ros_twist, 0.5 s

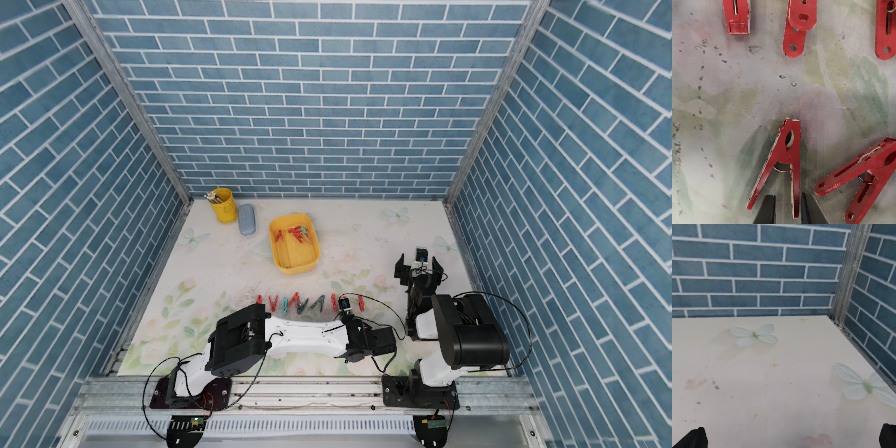R 359 -341 128, 97 -22 -13, -20 -97 11, 92. L 141 -116 25, 42 0 -91, 14 -99 6, 15. Camera -127 -67 879, 64 -1 -77, 0 -100 1

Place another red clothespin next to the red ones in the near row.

right_twist: {linear: {x: 0.000, y: 0.000, z: 0.000}, angular: {x: 0.00, y: 0.00, z: 0.00}}
right_gripper: {position: 0.092}
left_twist: {linear: {x: 0.000, y: 0.003, z: 0.030}, angular: {x: 0.00, y: 0.00, z: 0.00}}
left_gripper: {position: 0.016}
